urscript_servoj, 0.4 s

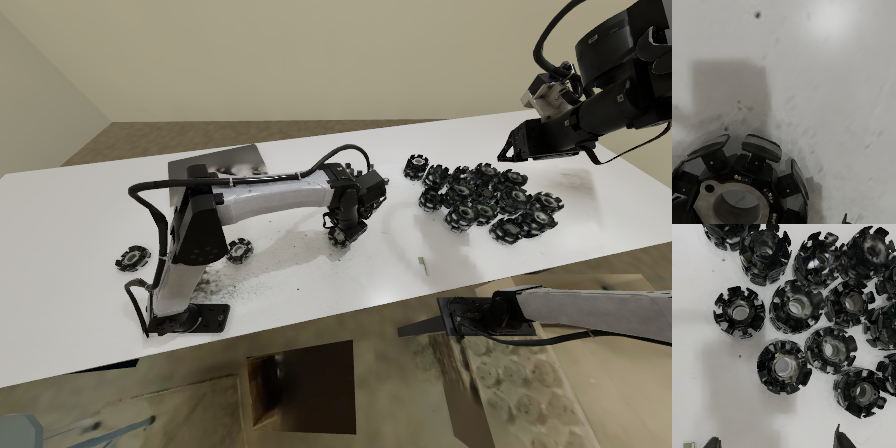R joints 10 75 94 -80 13 5, 284 -383 311, 52 -12 -85, 0 -99 14, 48. L joints -62 134 116 -63 -2 -10, 235 -35 61, 12 -14 -98, -79 -62 -1, 46. Camera -61 1 573, 54 1 -84, 0 -100 -1
servoj([0.1794, 1.3107, 1.6468, -1.3886, 0.2203, 0.0853]) # right
rq_move(121) # right
servoj([-1.0899, 2.3341, 2.0240, -1.0956, -0.0296, -0.1792]) # left
rq_move(127) # left

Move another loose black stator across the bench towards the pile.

servoj([0.3646, 1.3291, 1.5578, -1.3295, 0.2483, 0.1114]) # right
rq_move(123) # right
servoj([-1.0617, 2.1269, 1.8725, -1.1068, -0.0383, -0.2055]) # left
rq_move(124) # left
